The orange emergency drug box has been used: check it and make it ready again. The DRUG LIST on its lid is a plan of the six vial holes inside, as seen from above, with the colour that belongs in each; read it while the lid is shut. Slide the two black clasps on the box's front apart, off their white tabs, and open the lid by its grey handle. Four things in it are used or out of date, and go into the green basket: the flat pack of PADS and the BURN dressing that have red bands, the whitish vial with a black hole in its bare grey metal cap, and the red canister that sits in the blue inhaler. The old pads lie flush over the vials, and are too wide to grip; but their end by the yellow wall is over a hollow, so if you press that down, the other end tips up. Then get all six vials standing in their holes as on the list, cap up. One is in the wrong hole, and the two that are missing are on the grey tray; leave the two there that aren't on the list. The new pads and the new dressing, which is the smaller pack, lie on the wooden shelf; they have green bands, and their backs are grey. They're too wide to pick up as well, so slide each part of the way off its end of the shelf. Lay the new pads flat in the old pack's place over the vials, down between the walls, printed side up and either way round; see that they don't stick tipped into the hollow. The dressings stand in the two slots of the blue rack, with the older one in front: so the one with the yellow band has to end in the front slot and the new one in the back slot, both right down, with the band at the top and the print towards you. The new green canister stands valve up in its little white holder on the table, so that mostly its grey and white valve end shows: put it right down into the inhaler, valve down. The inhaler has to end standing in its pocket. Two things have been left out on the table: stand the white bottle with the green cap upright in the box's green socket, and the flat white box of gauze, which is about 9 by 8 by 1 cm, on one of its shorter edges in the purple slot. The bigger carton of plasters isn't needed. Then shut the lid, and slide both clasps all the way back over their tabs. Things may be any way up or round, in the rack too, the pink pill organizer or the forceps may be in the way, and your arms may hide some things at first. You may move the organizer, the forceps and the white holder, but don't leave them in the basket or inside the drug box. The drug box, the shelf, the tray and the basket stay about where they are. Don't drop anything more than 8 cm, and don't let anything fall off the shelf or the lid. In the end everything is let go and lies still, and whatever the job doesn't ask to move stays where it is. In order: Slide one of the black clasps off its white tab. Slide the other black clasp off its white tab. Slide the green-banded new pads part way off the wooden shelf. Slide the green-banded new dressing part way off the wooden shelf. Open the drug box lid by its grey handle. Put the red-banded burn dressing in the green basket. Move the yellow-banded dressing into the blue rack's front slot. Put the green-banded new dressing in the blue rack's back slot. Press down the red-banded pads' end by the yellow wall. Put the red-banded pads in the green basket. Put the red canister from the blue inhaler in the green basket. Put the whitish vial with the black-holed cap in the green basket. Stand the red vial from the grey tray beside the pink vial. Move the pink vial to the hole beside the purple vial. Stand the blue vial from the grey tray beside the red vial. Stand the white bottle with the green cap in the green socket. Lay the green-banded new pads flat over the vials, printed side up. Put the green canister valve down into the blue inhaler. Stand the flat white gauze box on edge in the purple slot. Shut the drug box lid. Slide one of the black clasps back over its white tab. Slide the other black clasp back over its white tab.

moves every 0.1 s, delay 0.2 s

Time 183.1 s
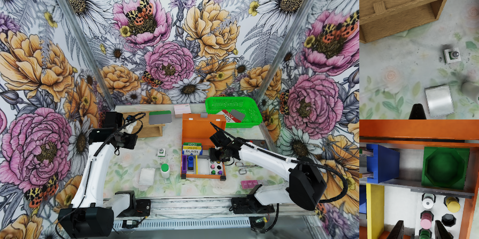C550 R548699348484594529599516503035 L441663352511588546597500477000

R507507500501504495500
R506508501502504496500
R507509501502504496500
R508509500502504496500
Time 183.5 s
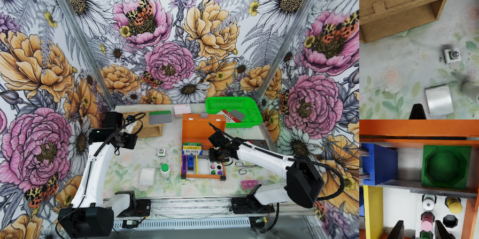C550 R547701349485595528599516502035 L441663352511588546597500477000

R510507498501503495500
R511505498501503495500
R511504498501503495500
R511504498501503495500
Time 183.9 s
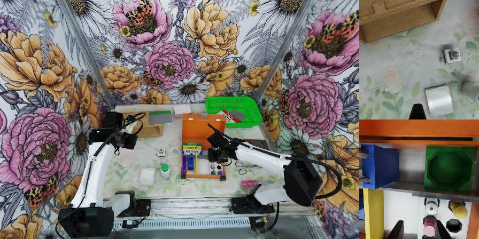C550 R546702349484594529599516502035 L441663352511588546597500477000

R511504498501503495500
R510503498501503496500
R507501498500502497500
R505499498
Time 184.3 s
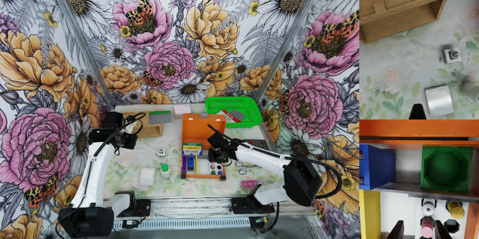C550 R548703349487595530599513500035 L441663352511588546597500477000

R503498499
R501498499
R500498499
R499498500
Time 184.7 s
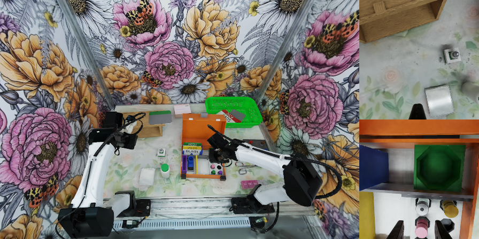C550 R549703349490595529599511499035 L441663352511588546597500477000

R499497500
R499498501
R499498501
hold
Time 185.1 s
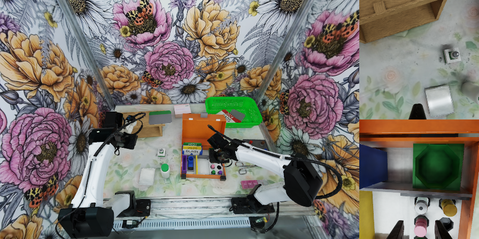C550 R549703348490595529599511499035 L441663352511588546597500477000

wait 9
R498502501500500500492
R498505503499501499492
R498506503498501498495
R498509504497501498500
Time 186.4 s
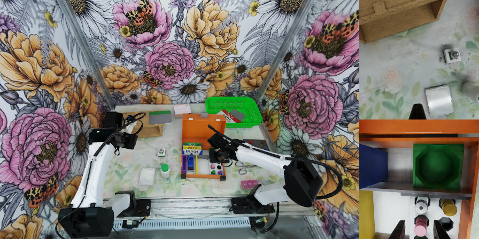C550 R549703348490595529599511499028 L441663352511588546597500477000

R499511504496501497500
R500511503496501497500
R500512502496501497500
R501513502496501497500
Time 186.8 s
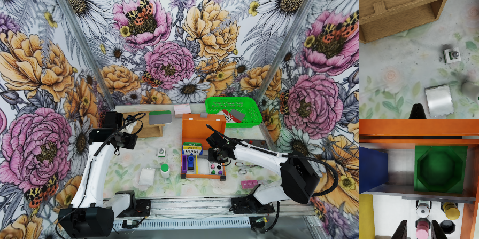C550 R548705350491596527600509499028 L441663352511588546597500477000

R501512501496501497500
R501513502496501497500
R501512502496501497500
R502512502496501497500
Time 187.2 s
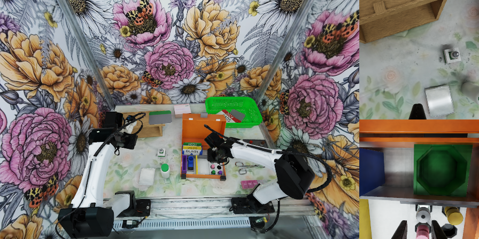C550 R548707350493597525600507498028 L441663352511588546597500477000

R502513502496501497500
R502514501496501497500
R502513501496501497500
R502513502496502497500
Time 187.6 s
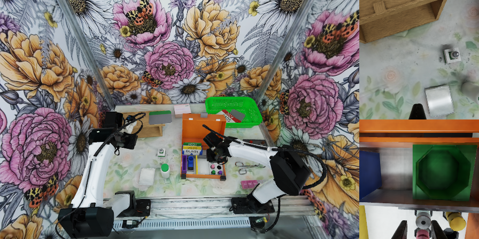C550 R548709350496597522600505498028 L441663352511588546597500477000

R502513502496502497500
R502513502496501497500
R503511501497501497500
R502508500498501498500
